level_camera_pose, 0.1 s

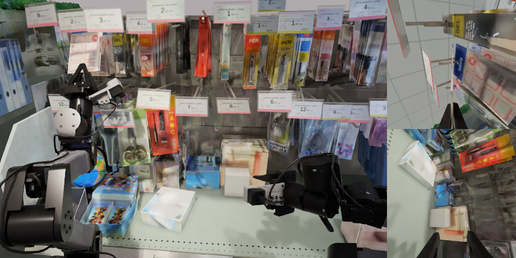R 168 404 612, -60 26 76, 3 -94 35, 36. L -294 130 750, -3 -82 58, 12 57 81, 2. Camera 642, 0 38 93, 100 0 0
R542601403440526576503406535036 L427533437497418558512557581002

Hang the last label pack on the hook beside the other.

L427532438497418557512557581000
